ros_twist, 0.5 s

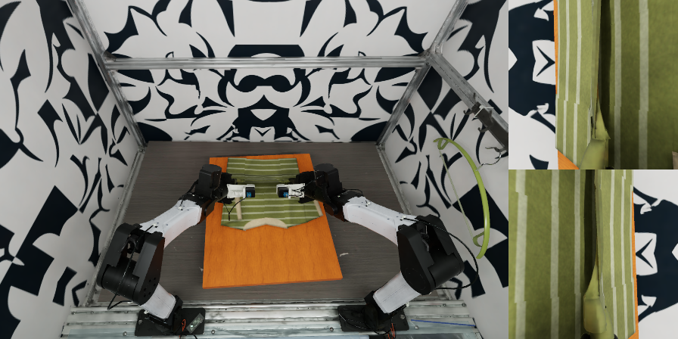R 412 -86 150, 69 50 -53, 61 0 79, 11. L 416 120 148, 72 -42 -55, -60 2 -80, 11. Camera -125 68 897, 62 -2 -78, -2 -100 1

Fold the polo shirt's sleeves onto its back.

right_twist: {linear: {x: -0.004, y: 0.000, z: -0.012}, angular: {x: 0.00, y: -0.02, z: 0.01}}
right_gripper: {position: 0.032}
left_twist: {linear: {x: -0.005, y: -0.001, z: -0.015}, angular: {x: 0.00, y: -0.02, z: -0.01}}
left_gripper: {position: 0.032}
